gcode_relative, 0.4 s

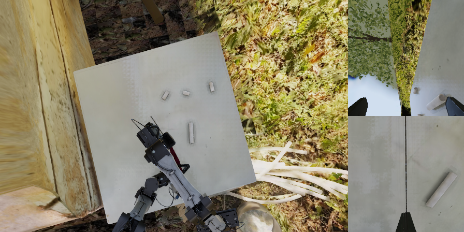R 434 -64 112, 20 -21 -96, 43 -86 27, 2. L 299 -131 110, 24 -97 -7, -8 5 -100, 92. Camera 396 -93 1056, 15 -3 -99, -20 -98 0

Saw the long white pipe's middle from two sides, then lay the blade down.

T1 G91 G1 X0.0 Y0.0 Z0.0 A0.0 B0.0 C0.0 S0.0
T2 G91 G1 X3.5 Y-10.4 Z-1.0 A-0.1 B-0.3 C0.1 S83.3
